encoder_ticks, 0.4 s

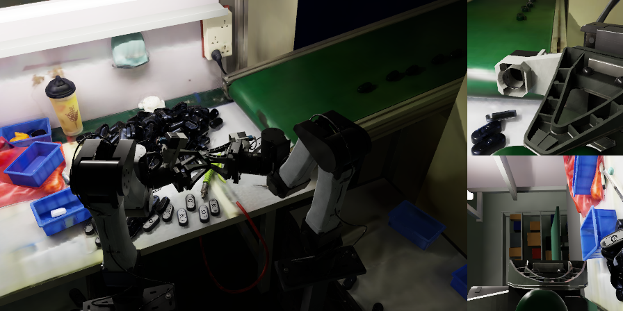R joints 18 86 17 68 -47 90, 280 -10 164, 43 90 -2, -3 -1 -100, 27. L joints -15 94 21 70 60 0, 277 4 159, 26 -96 -2, -96 -26 4, 56. Camera -576 127 935, 73 -18 -66, -24 -97 0
2255,3032,2238,2824,1514,3077,27,1878,3112,2289,2845,2726,2044,56

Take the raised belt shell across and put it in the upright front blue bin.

2254,3033,2234,2831,1513,3076,56,1880,3117,2293,2858,2729,2045,52
